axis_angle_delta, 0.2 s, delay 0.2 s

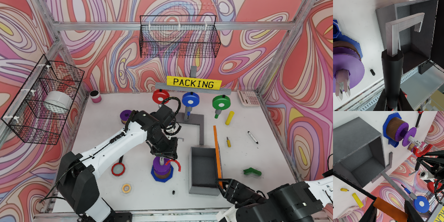R 83 -129 223, 64 48 -60, 8 73 68, 36. L 202 30 186, -14 -47 -87, -22 -84 49, 14. Camera -114 67 872, 63 -1 -78, -2 -100 0

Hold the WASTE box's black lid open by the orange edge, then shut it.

right position: -0.2 0.0 -0.1; rotation: 0.02 0.97 0.26 0.8; gripper: 3.5
left position: 0.4 -8.2 -1.9; rotation: -0.37 -0.70 0.60 5.0; gripper: 0.0
